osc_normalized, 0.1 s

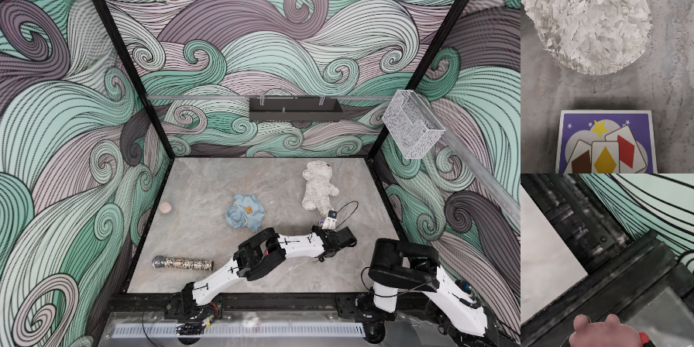R -7 -514 75, 47 -41 -78, -61 -79 5, 39. L 276 -212 17, 67 -23 -70, -33 -94 -1, 74. Camera -120 74 881, 64 -1 -76, -1 -100 0

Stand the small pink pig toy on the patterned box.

[0.082, 0.046, -0.002, 0.064, 0.023, -0.049, 0.30, 0.000, 0.000, 0.000, 0.000, 0.000, 0.000, -0.53]
